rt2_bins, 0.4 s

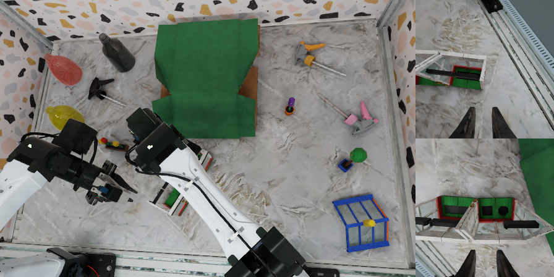R 269 -21 153, 3 13 -99, 89 -45 -3, 25. L 196 108 157, -30 -65 -70, -91 41 2, 19. Camera 146 -210 844, 27 18 -95, 4 -98 -17

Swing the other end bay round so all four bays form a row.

0 103 138 129 141 122 123 183 133 150 134 136 130 179 187
